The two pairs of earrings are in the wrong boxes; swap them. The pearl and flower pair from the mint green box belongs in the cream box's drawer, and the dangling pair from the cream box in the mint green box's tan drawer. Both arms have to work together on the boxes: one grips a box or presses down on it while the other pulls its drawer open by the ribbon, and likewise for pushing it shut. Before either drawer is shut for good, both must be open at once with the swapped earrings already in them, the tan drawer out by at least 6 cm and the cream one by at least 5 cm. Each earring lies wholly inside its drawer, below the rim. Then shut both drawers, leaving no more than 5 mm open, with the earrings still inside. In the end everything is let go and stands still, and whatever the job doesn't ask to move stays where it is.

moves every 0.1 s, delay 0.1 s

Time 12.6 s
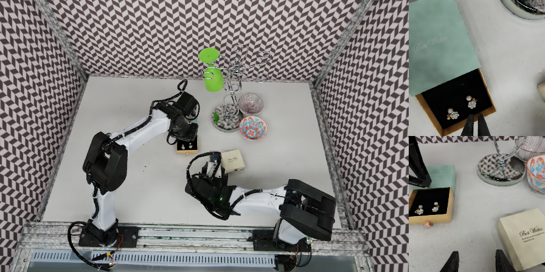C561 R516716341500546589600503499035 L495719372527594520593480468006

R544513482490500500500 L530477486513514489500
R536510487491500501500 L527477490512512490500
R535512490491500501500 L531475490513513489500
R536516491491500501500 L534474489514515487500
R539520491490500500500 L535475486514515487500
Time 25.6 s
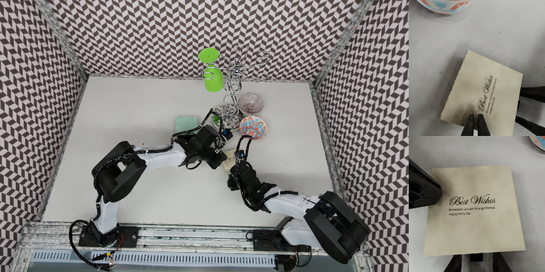C561 R541734342485573567598500521030 L530728353566573519554472421006

R497498501 L485537490492499511500
R497498501 L485536490493499511500
R498498501 L485536490493499511500
R498498501 L485536490492499511500
R498498501 L485536490492499511500
R498498501 L485536490492499511500
R498498501 L485536490493499511500
R498498501 L485536490493499511500
R499498502 L485536490493499511500
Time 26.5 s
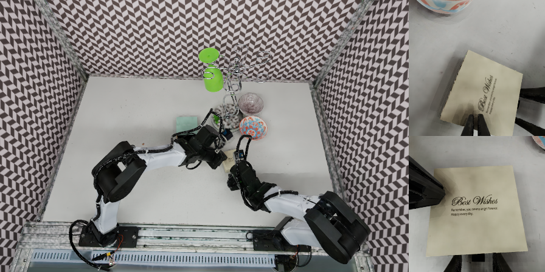C561 R540734341485573566598501522030 L530728353566573519554472421006

R499498502 L485536490492499511500
R499499501 L485537490492499511500
R499499501 L485536490492499511500
R499498501 L485536490492499511500
R499498501 L485536490492499511500
L485536490493499511500
L486536490493499511500
L485536490493499511500
R499499501 L485536490492499511500
L485536490492499511500
L485536490492499511500
L485536490492499511500
L485536491493499511500
L485536491493499511500
L485536490493499511500
L485536490492499511500
L485536490492499511500
R500499501501500501477 L485536490492499511500
R500499501501500501477 L485536490493499511500
R501500500501500500490 L485536490493499511500
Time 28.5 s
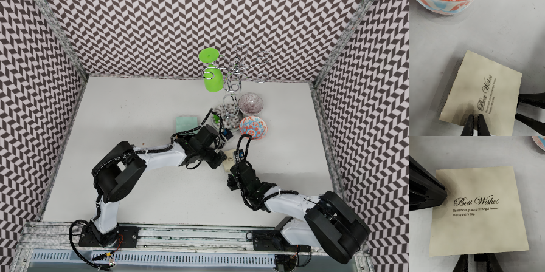C561 R540733342485573567598501521011 L530727353566573519554472421006

L485536490493499511500
L485535490493499511500
L486535490493499511500
R502498492501500501500 L486535490493499511500
R503496485501499502500 L486535490493499511500
R507496478 L485535490493499511500
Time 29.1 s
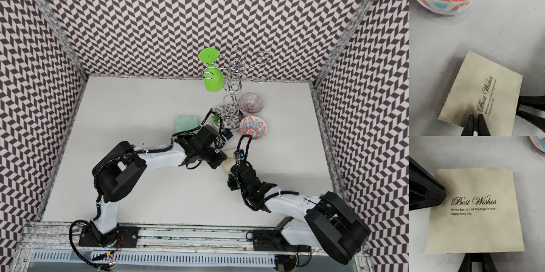C561 R540733341484573567598501522011 L530728353566573519554472421006

R507496475 L485535490493499511500
R507496474 L485535490493499511500
R506496474501502502500 L485535489493499512500
R506496477501502502500 L485535489493499512500
R505496481501502502500 L484535490493499512500
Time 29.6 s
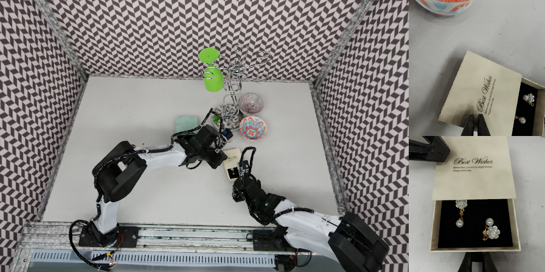C561 R544733329483573567597501524011 L530728354566572519554472421006

R502496489501502502500 L484535490493499511500
R501496496501503502500 L484535490493499511500
R500498498500502501520 L484536490493499512500
R500499499500502501520 L484536490493499512500
R501500498499501499513 L484535490493499512500
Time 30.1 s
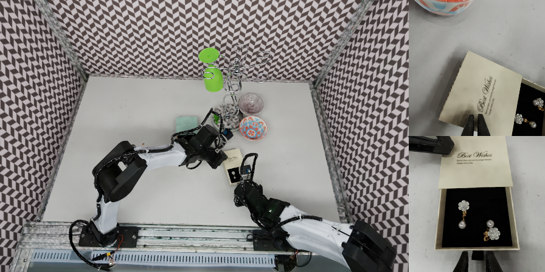C561 R543732327481570569597504523024 L530728353566572519554471421006

R505505496498501497500 L484535490493499512500
R507506496497501496500 L484535490493498512500
R507506496497501495500 L484535489493498512500
R507489492498501497500 L493514496497499506500
R506471488500500499500 L502492504502499499500
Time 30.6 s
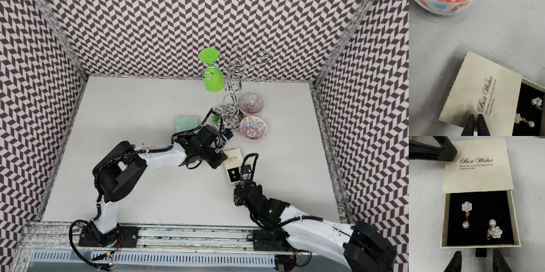C561 R543731327481570569598504522030 L530728353566572519554471421006

R505472490 L501478503503499498500
R508488493 L500467501504500497500
R512509494496502494500 L499458501505500496500
R511515494495501493500 L501453502506500494500
R508514495496500494500 L504457504507500493500
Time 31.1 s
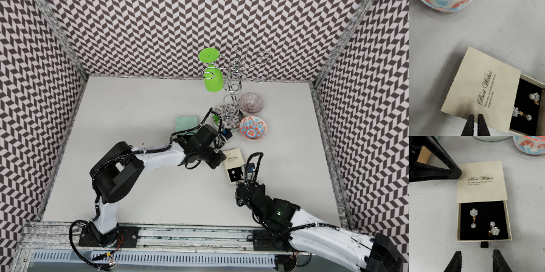C561 R543721325479568571597507522030 L528724352565574519554472421006

R507516496495500493500 L506465505506500494500
R506514497496500494500 L506478505504500496500
R505511497497500495500 L506484505504500497500
R503506498 L507486506504500497500
R502504499 L507488506504500497500
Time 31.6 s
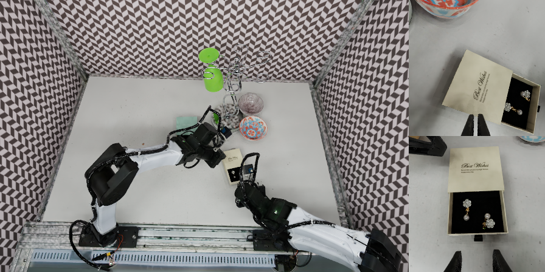C561 R544725325483571568598502521030 L528722352565573519555472421006

R502503499 L507491506503500497500
R502503499 L507493506503500497500
R502503499 L507496506502500498500
R502503499 L507495506502500498500
R502503499 L507493506503500497500
R502503499 L508489506503500497500
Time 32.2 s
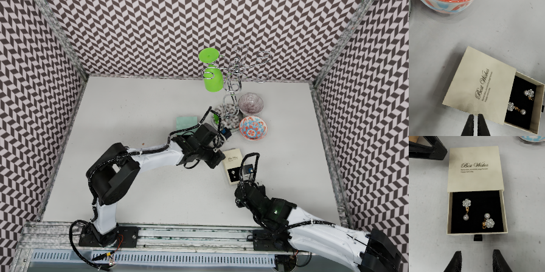C561 R545725325483571568598502521030 L527724352564575518555472421006

R502503499 L508488506504500496500
R502503499 L508488506504500496500
R501502499 L508488507504500496500
L508488507504500496500
L508488506503500496500
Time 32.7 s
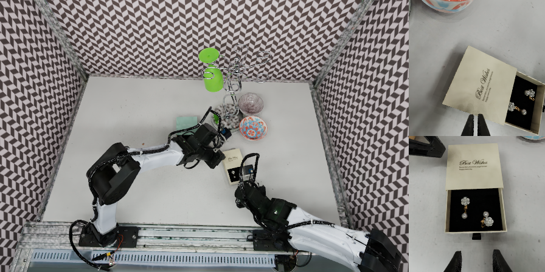C561 R545725324484572568598502521030 L528724352564574519555472421006

L507490505503500497500
L504493504
L502497502
hold
hold
